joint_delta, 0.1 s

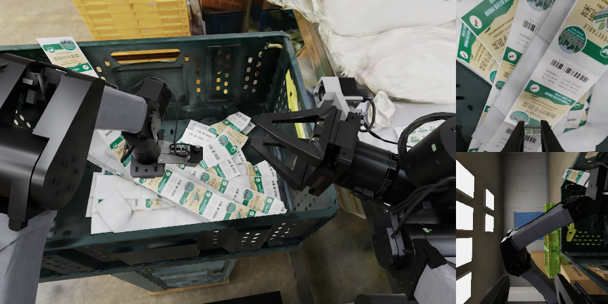R joints -9 52 14 36 -69 89, 243 -104 257, 49 87 0, -1 1 -100, 50. L joints -24 143 83 -28 1 72, 376 69 -115, 2 -2 -100, -99 10 -2, 19. Camera 73 -9 588, 41 -13 -90, -15 -99 7

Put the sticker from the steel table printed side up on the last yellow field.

R500500500500500500501 L496522499503490515481
